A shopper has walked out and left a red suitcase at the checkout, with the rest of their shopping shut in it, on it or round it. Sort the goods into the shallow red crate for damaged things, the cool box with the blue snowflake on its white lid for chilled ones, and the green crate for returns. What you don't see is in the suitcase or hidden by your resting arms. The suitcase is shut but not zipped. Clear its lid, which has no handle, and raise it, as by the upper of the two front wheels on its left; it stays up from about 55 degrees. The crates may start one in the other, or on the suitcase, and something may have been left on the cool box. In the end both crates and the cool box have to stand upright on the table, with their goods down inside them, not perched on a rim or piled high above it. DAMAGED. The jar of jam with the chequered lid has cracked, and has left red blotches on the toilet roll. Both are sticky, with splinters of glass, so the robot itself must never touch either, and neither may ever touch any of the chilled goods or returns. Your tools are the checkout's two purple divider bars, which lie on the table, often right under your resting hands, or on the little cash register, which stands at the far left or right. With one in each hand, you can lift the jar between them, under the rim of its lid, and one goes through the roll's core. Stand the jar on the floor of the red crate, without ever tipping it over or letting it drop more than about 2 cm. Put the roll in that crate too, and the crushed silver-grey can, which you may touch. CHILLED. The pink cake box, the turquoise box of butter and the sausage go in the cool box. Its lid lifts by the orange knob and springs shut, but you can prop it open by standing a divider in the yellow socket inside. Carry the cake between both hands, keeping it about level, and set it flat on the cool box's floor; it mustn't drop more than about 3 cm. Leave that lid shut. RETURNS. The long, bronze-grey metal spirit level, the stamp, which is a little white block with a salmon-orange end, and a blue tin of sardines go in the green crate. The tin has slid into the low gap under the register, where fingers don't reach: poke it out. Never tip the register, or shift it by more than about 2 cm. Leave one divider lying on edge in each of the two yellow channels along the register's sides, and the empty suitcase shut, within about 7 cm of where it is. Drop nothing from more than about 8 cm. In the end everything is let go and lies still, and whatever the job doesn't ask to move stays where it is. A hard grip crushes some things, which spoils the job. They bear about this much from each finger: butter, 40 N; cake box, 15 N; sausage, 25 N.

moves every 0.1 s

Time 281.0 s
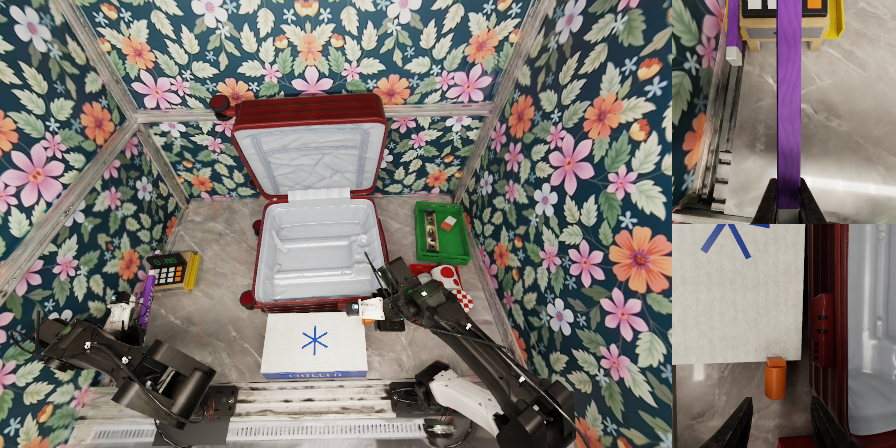C550 R521693328462590520495476597044 L365698318491586551599502514014

hold
hold
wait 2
L500502495499500500490
L500504491498500500490
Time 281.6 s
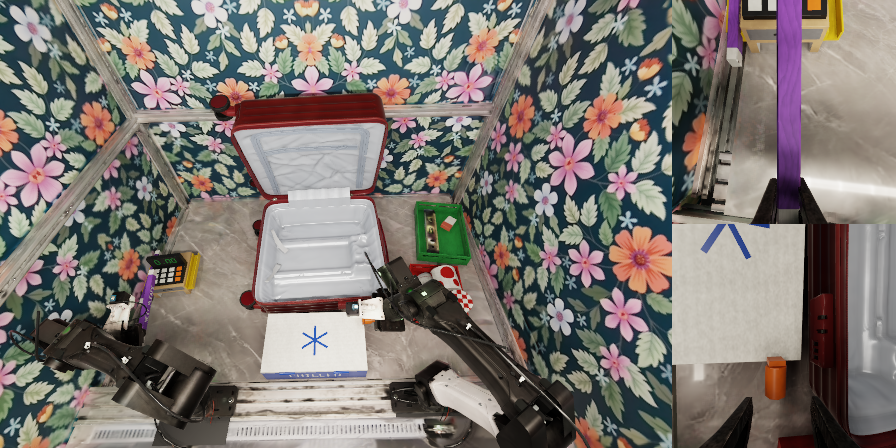C550 R521693328462590520495476597044 L365698318490585551599502515014

L502508480495500499490
L505513472493501498490
L508520468490501497490
L511526468488503496490
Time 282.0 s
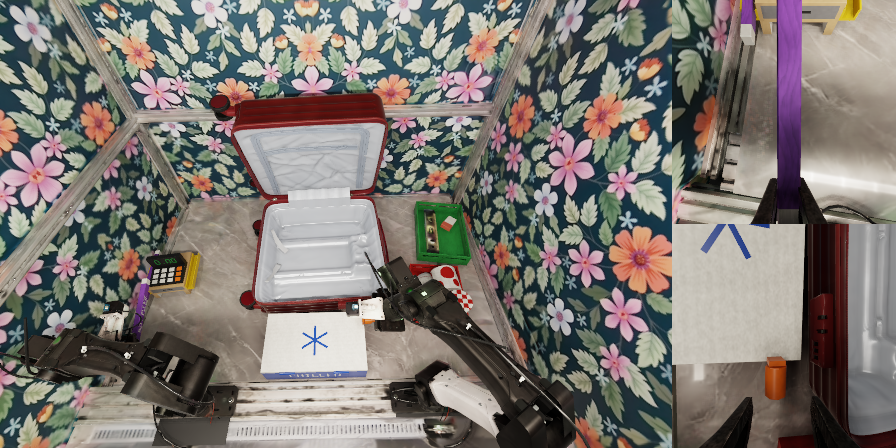C550 R521693328462590520495476597044 L363699311488587548598505517014

L512538477485503495490
L511546483483503495490
L507551490481502496490
L501551493481500497490
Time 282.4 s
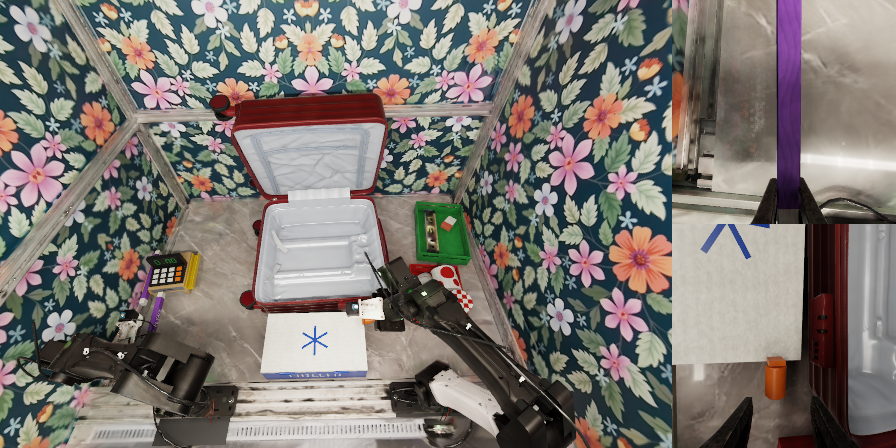C550 R521693328462590520495476597044 L367711308494593537599501511014

L497541494484497499490
L494532495487495501490
L494521495490495502490
L496515495493496502490
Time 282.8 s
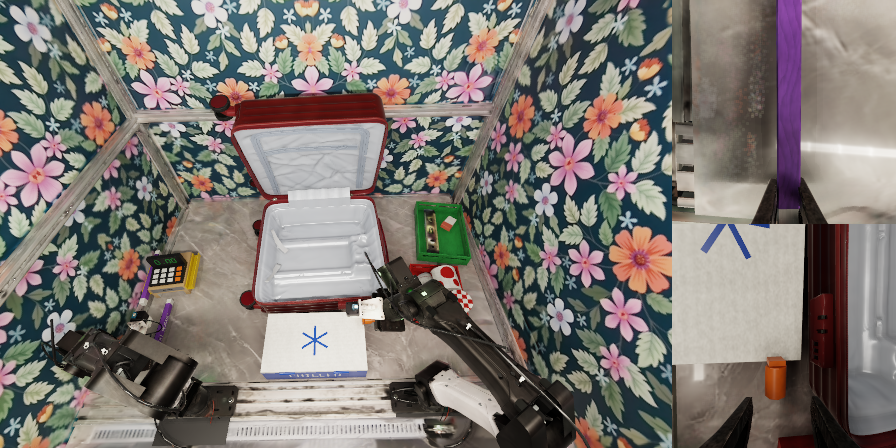C550 R521693328462590520495476597044 L366719309495596529599502512014

L500512493494497501490
L503510492494497499490
L504509494494498499490
L505509497495498498490
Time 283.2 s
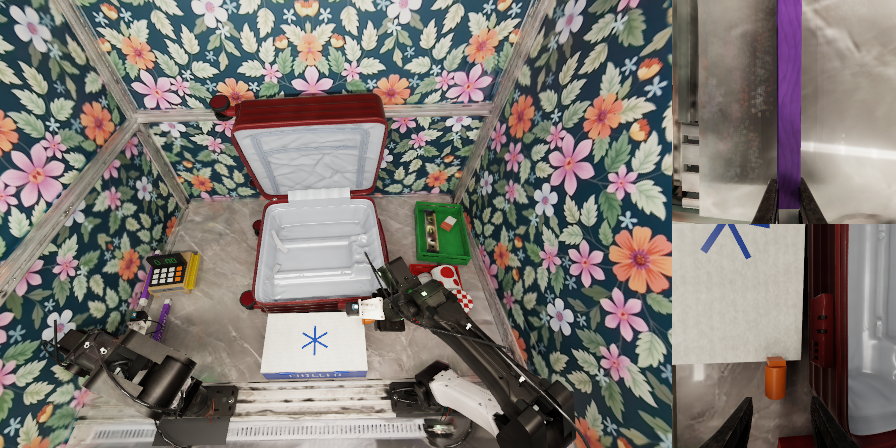C550 R521693328462590520495476597044 L365720309493596528599503513014

L504509503495498498490
L503509508495498498490
L502508511496498499490
L498506512496497500490
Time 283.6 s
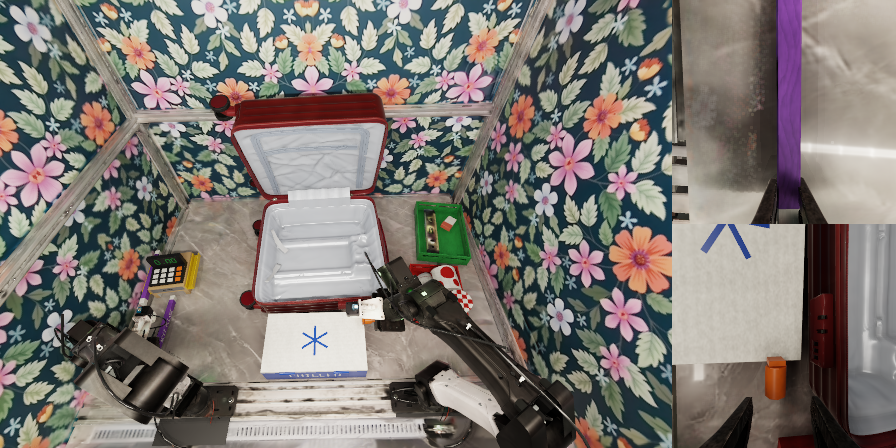C550 R521693328462590520495476597044 L366722314496596528599502511014

L496504509496496501490
L495504506496496501490
L496503500496496501490
L497503497496496501490
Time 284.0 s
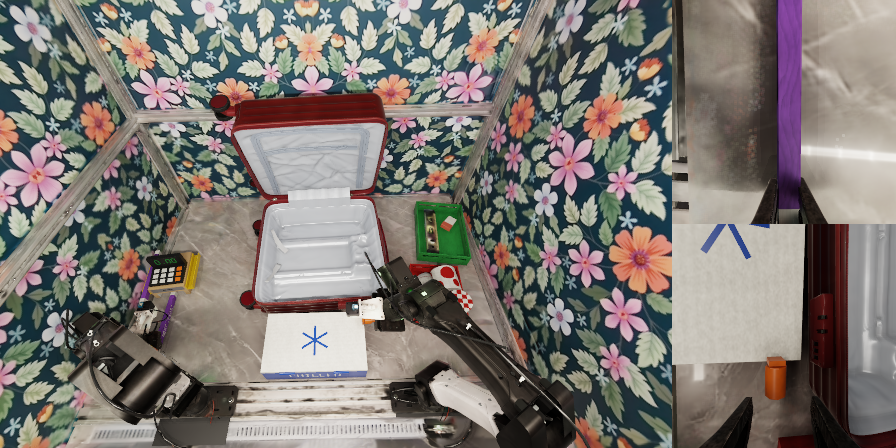C550 R521693328462590520495476597044 L365722317495596529599501512014

L498503495496497501490
L498503495496497501490
L499503495495498501490
L499503495495498501490
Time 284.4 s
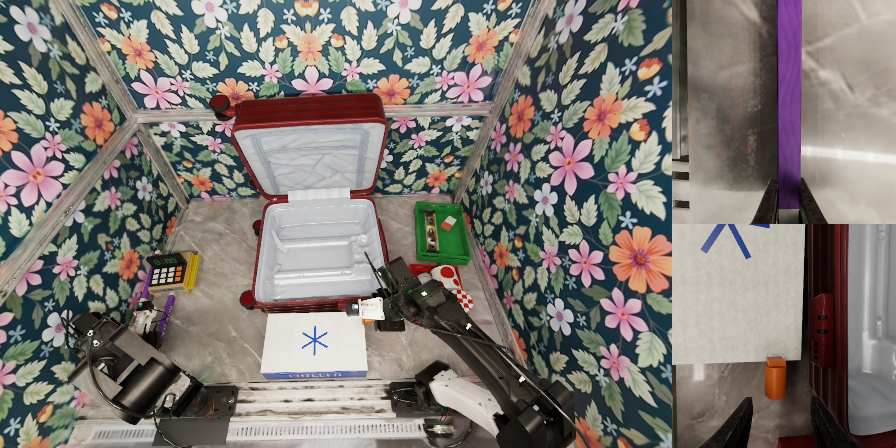C550 R521693328462590520495476597044 L365722317495596528599502513014

L499503495496498501490
L499504494496498500490
L500504494496499500490
L500503495497499500490
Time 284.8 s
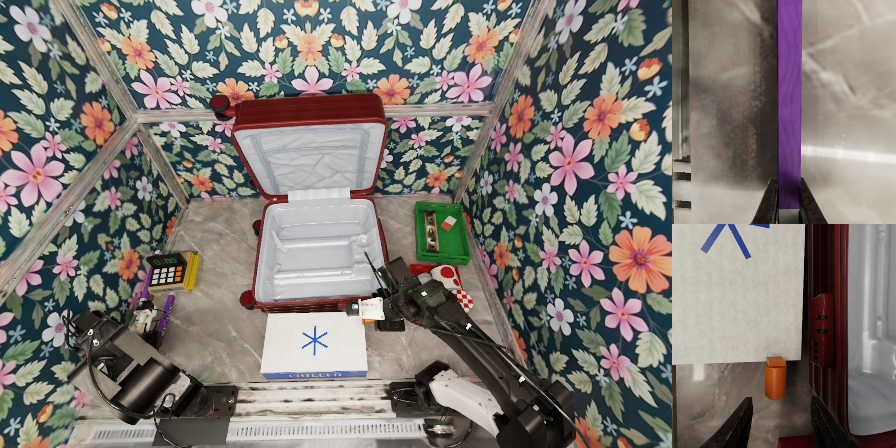C550 R521693328462590520495476597044 L365722317494596528599502513014

L501503495497499500490
L501503495497499500490
L501502495
L501502495
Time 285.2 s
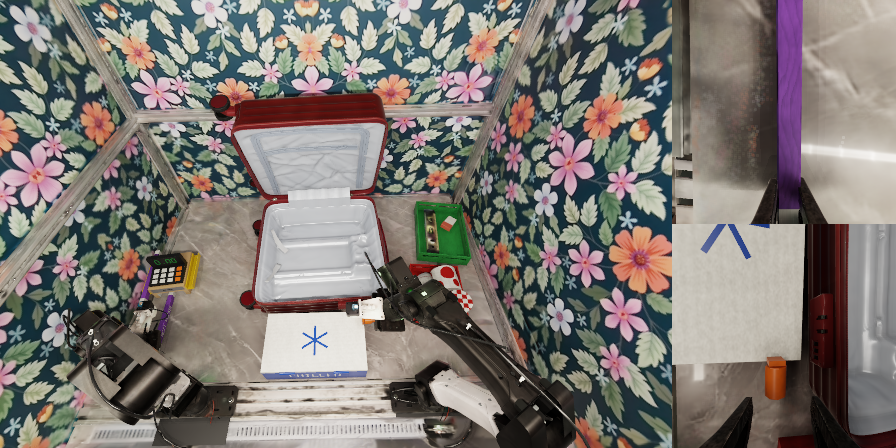C550 R521693328462590520495476597044 L364722317493596527599503513014

L502502496
L502502498
L502502498
L501501498
L501501498
L502501499
L502501499
L502501499
L502501499
L502501499
L502501499
L502501502
L502501505
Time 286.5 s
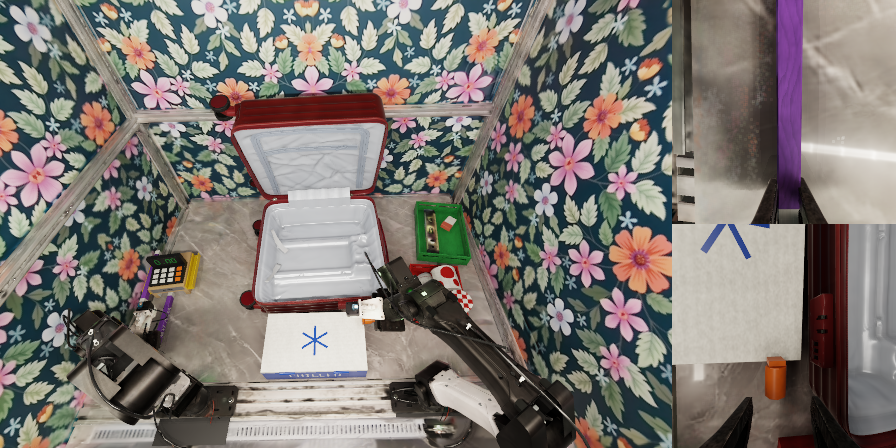C550 R521693328462590520495476597044 L364722317493596526599504514014

L500500512501500499490
L499499520
L497497528505501500490
L494493534507501501490
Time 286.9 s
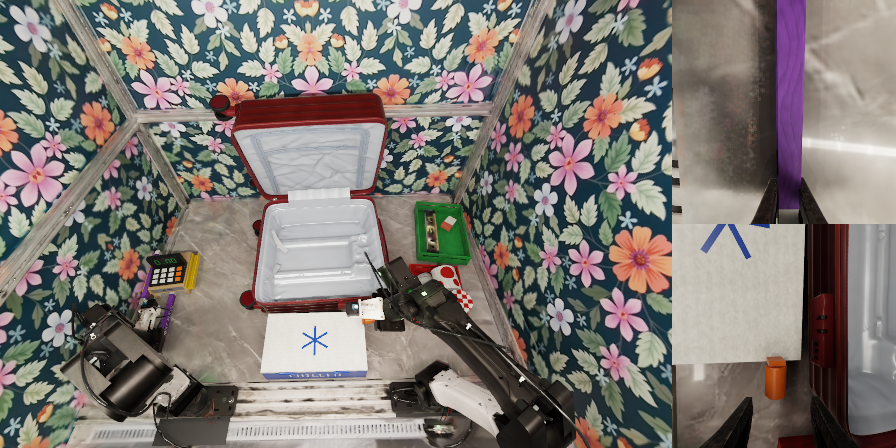C550 R521693328462590520495476597044 L365724318494598521599502514014

L491490538509500502490
L490489541509500502490
L489488543510500502490
L488488544511500502490
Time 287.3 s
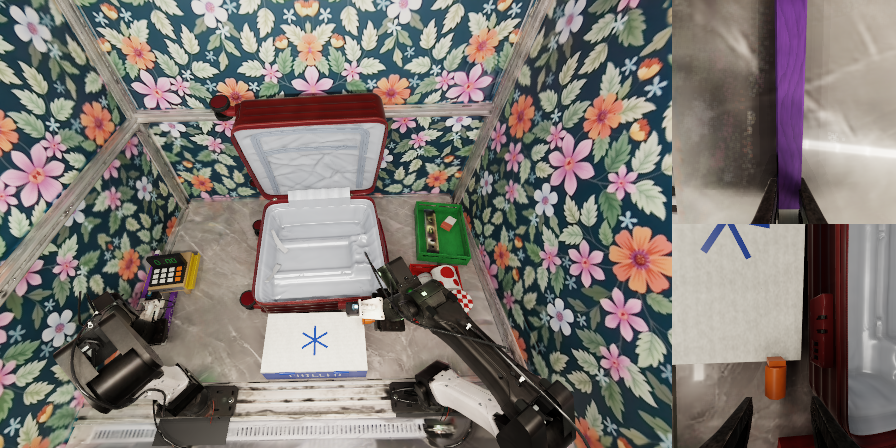C550 R521693328462590520495476597044 L365725325496598520599501514014

L488488545511500503490
L488487547512500503490
L489487549512501503490
L489488550513501502490
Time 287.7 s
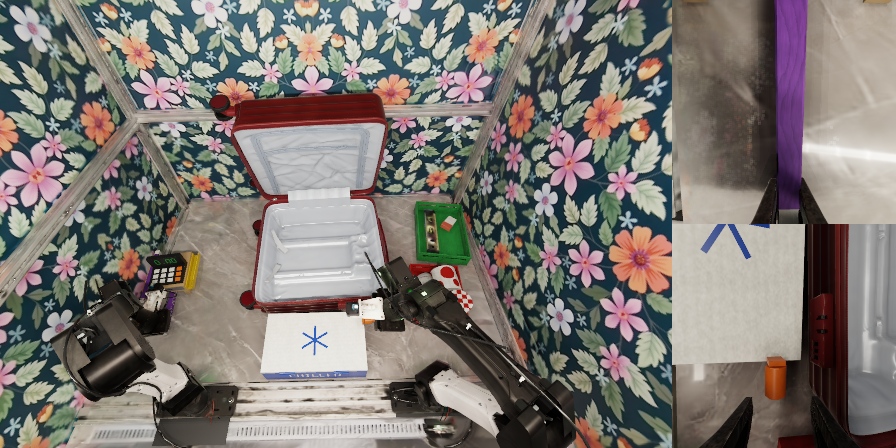C550 R521693328462590520495476597044 L364725331495598520599502515014

L489488550513501502490
L489488550514501502490
L490488550514501502490
L491489549514502502490
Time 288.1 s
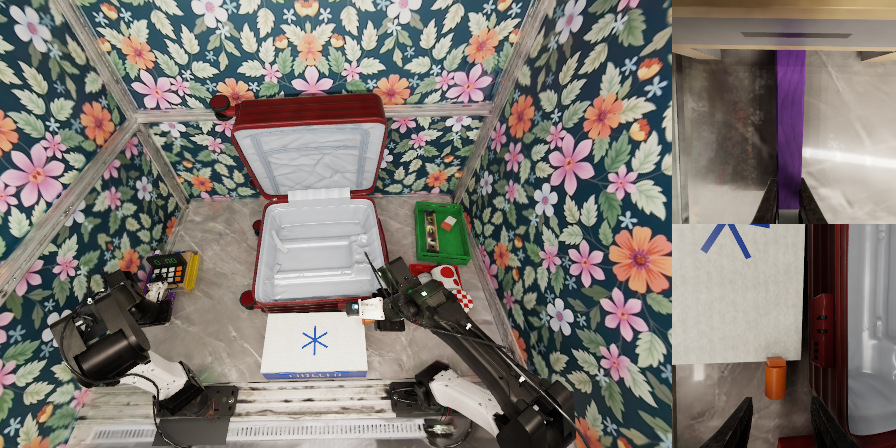C550 R521693328462590520495476597044 L362725339494598521599503516014

L491489549513502501490
L492489548513502501490
L493489544513502501490
L494489539513503501490
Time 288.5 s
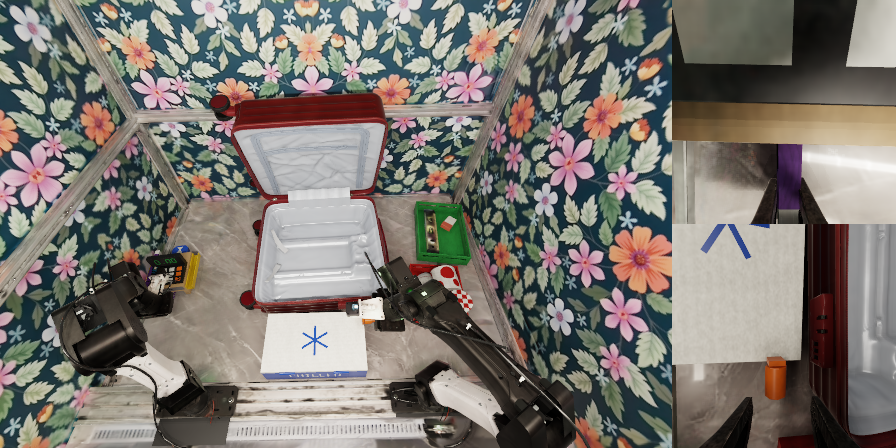C550 R521693328462590520495476597044 L361725346493597522599504517014

L495489533512503501490
L496489531512503501490
L497489529512503501490
L497489528512503500490
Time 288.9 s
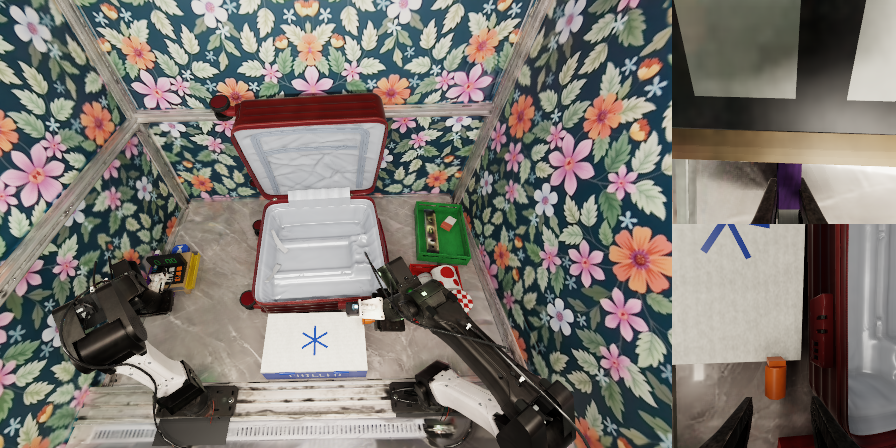C550 R521693328462590520495476597044 L360725346492597522598504517014

L497489528512503500490
L497489528512503500490
L497489528512503500490
L497490526512503500490
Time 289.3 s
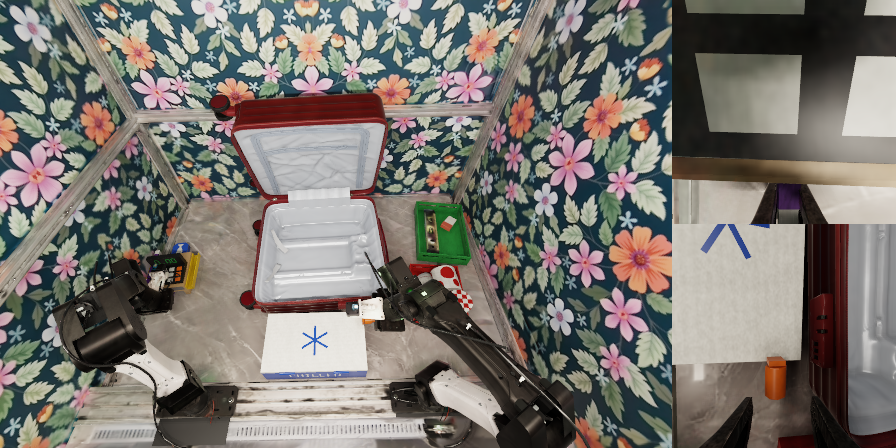C550 R521693328462590520495476597044 L360725349492597524599504517014

L498490520510503500490
L499490517509503500490
L499491515508502500490
L498491513506502501490
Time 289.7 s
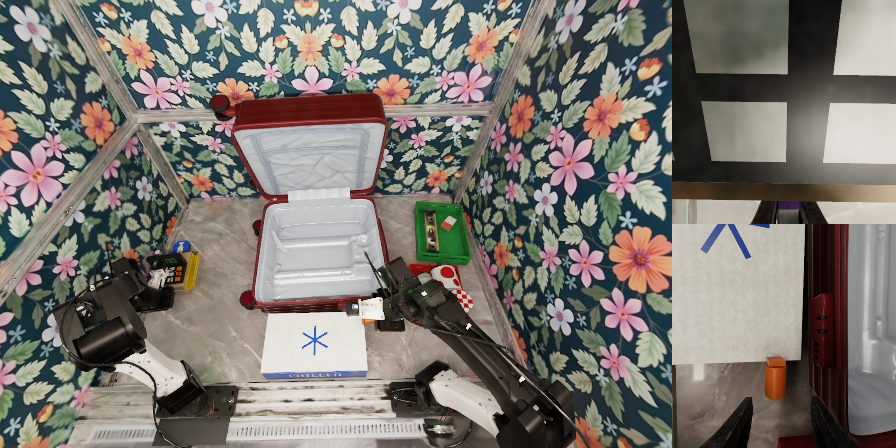C550 R521693328462590520495476597044 L360725351494596528599502516014

L497492510505501501490
L497493507504501502490
L497494506503501502490
L497495504
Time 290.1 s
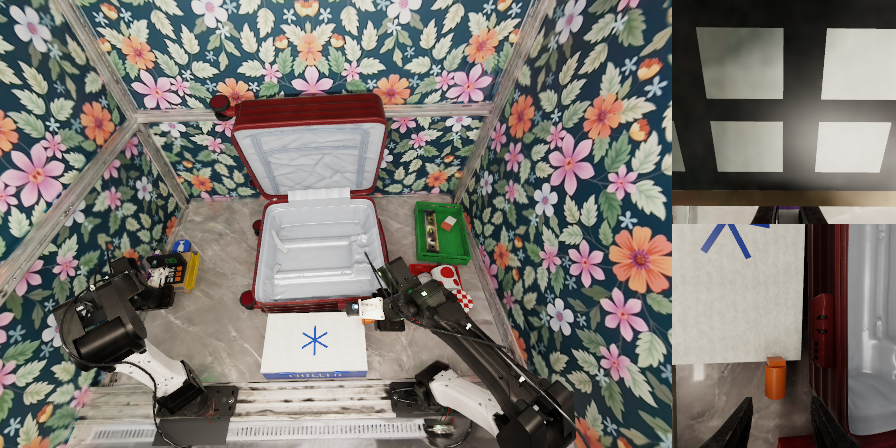C550 R521693328462590520495476597044 L360724352494595530599501515014

L497495504
L497495504
L498496503
L498496503
L498496502
L498496502
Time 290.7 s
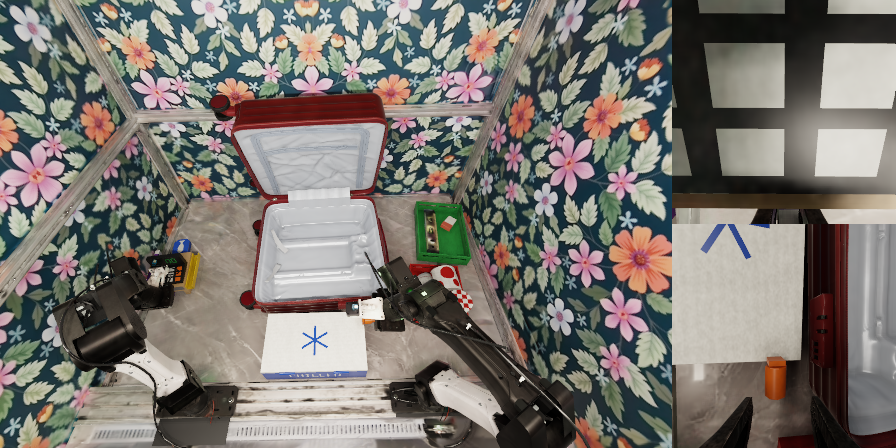C550 R521693328462590520495476597044 L360724353494595531599502515014

L498497501
L499497501
L499498500
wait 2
L500499494
L501499487
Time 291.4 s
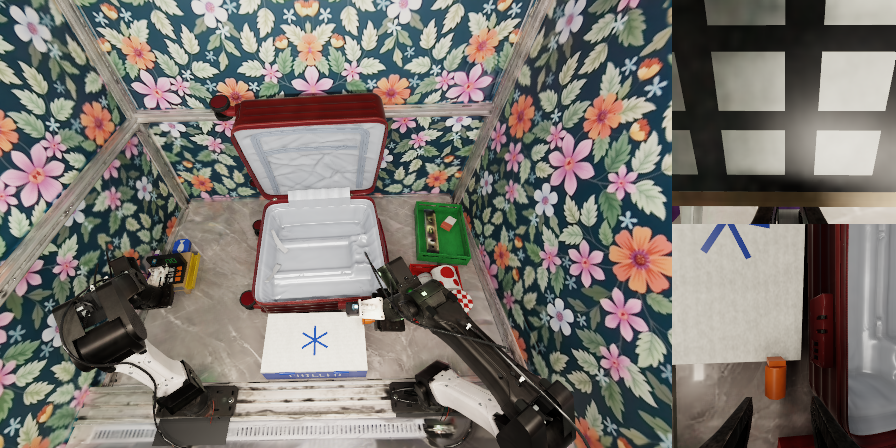C550 R521693328462590520495476597044 L360723353493595532599502515014

L503499470499500500490
L506500453
L509501436496499499490
L510504428493499498490
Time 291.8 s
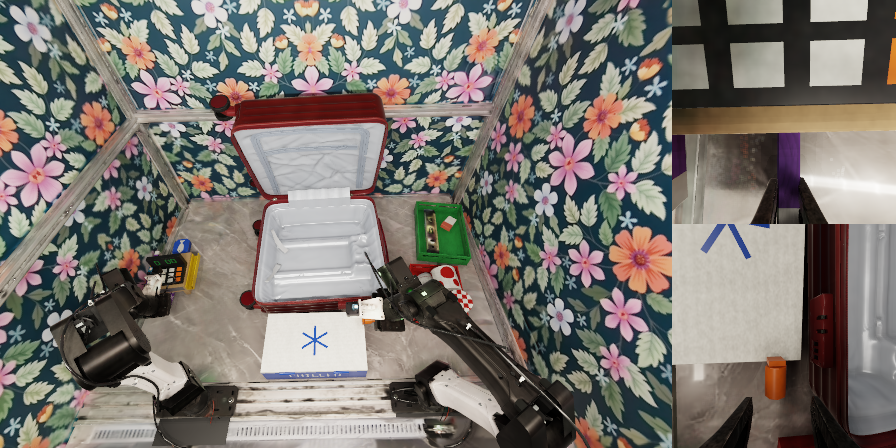C550 R521693328462590520495476597044 L360722346492592539599503513014

L511505420490499498490
L500500500500500500490
L500500500
L498501513
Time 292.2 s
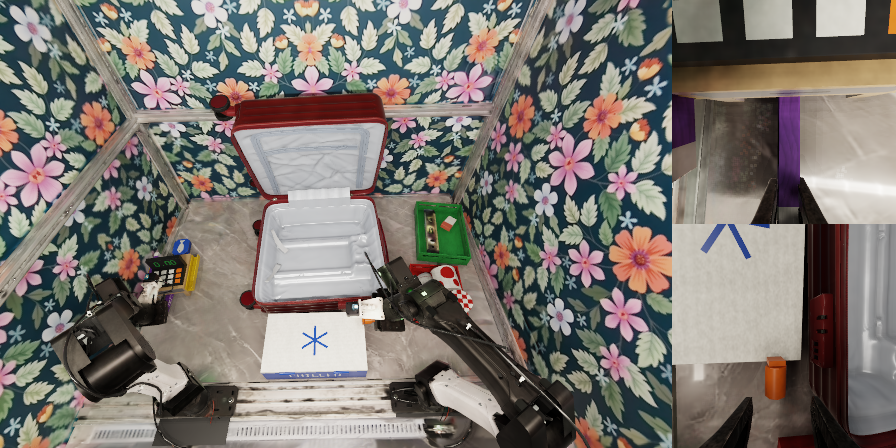C550 R521693328462590520495476597044 L360722342491591540599504513014

L498500511
L498500511
L498500511
L498500511
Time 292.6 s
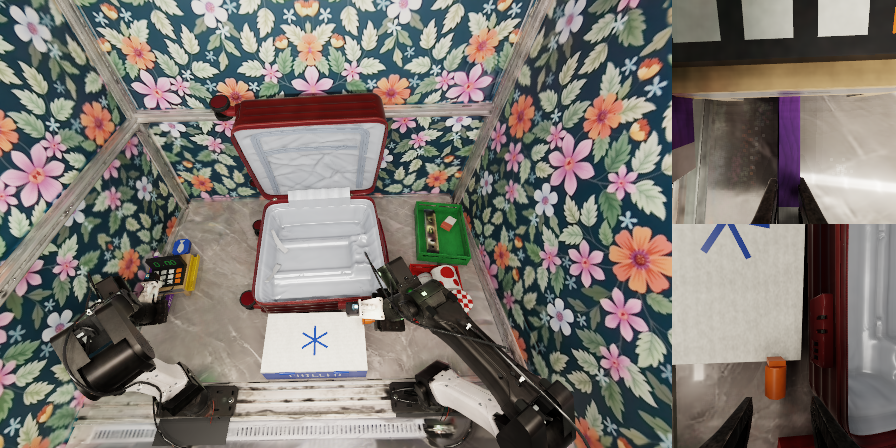C550 R521693328462590520495476597044 L360722342492592538599504513014

L498500511
L498501511
L498501511502500500490
L498503511
L498505510503500500490
L498506510504500500490
L498508510504500500490
L498508510505500500490
L499509508504500500490
L500509506504499499490
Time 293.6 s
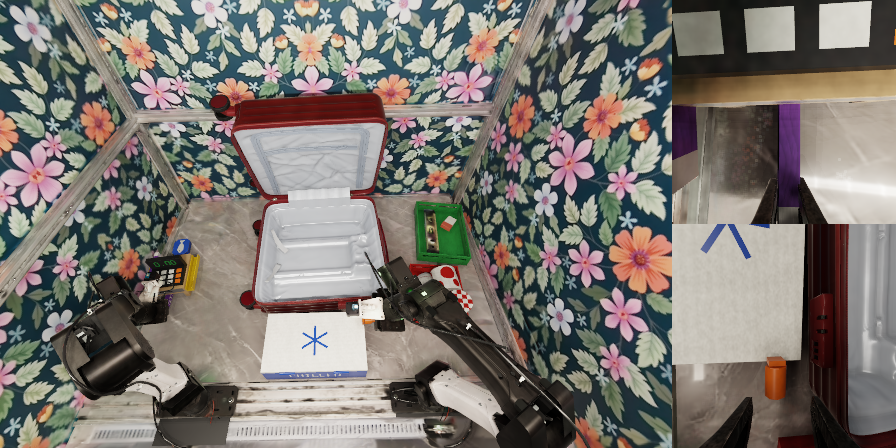C550 R521693328462590520495476597044 L360722343490591540599505512014

L500508505503499499490
L501508504502499498490
L501508504
L501508504
